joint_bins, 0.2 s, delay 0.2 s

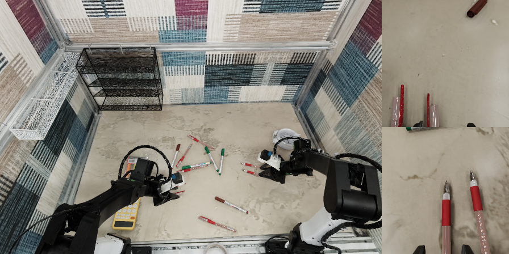R joints -13 94 47 -34 -45 -78, 299 -256 49, 25 66 -71, 92 -38 -2, 31. L joints -19 75 29 -16 38 50, 215 121 59, 13 -70 -70, -98 -19 0, 36. Camera -113 56 880, 63 -1 -78, -3 -100 -1

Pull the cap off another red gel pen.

141 133 138 130 129 138 84 121 133 133 118 132 142 97
